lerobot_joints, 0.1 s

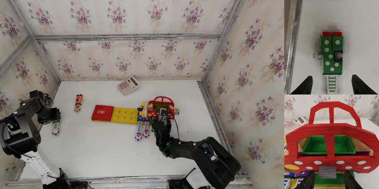R joints 36 84 23 34 39 19, 341 -184 105, 94 -10 -34, -11 -99 -2, 50. L joints 25 111 80 -45 2 9, 374 476 51, 24 7 -97, 26 -97 0, 66. Camera -126 -59 878, 65 -2 -76, -2 -100 1
{"right_j1.pos": 36.4, "right_j2.pos": 84.0, "right_j3.pos": 22.8, "right_j4.pos": 34.2, "right_j5.pos": 38.9, "right_j6.pos": 18.6, "right_grip.pos": 53, "left_j1.pos": 25.2, "left_j2.pos": 111.2, "left_j3.pos": 79.6, "left_j4.pos": -44.5, "left_j5.pos": 1.7, "left_j6.pos": 9.3, "left_grip.pos": 70}

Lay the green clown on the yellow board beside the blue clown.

{"right_j1.pos": 37.7, "right_j2.pos": 81.0, "right_j3.pos": 22.3, "right_j4.pos": 30.0, "right_j5.pos": 39.6, "right_j6.pos": 19.9, "right_grip.pos": 53, "left_j1.pos": 25.3, "left_j2.pos": 112.0, "left_j3.pos": 79.0, "left_j4.pos": -42.9, "left_j5.pos": 1.9, "left_j6.pos": 9.1, "left_grip.pos": 70}
